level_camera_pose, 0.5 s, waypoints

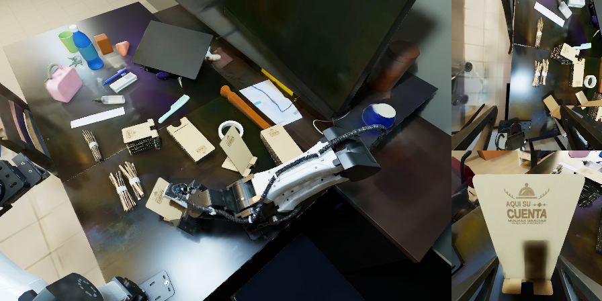R -129 673 226, -77 60 22, 28 0 96, 89. L -421 467 194, -9 90 43, 71 -24 66, 93. Camera 767, 1 85 53, 100 -1 0
R468668306423560522528500596089 L395617298491590543571476566093

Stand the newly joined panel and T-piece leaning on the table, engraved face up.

R467667307422557525531501595079 L395616299491589544570474566094
